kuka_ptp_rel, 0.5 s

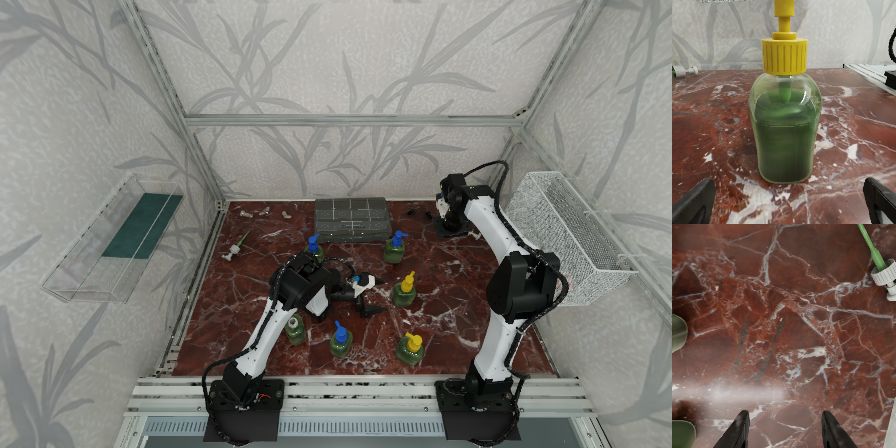R joints 5 113 105 -68 10 -2, 430 -294 167, 25 -15 -96, 9 -98 17, 43. L joints -38 141 52 85 54 4, 280 -86 35, -4 -100 -4, -100 4 2, 92. Camera -115 56 886, 64 1 -77, 1 -100 -1

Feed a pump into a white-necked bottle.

R: PTP_REL {A1 -4.58, A2 8.62, A3 9.63, A4 0.84, A5 1.41, A6 -16.90}
R: GRIP(41.7)
L: PTP_REL {A1 -0.05, A2 0.20, A3 0.05, A4 0.10, A5 -0.03, A6 -0.08}
L: GRIP(92.0)
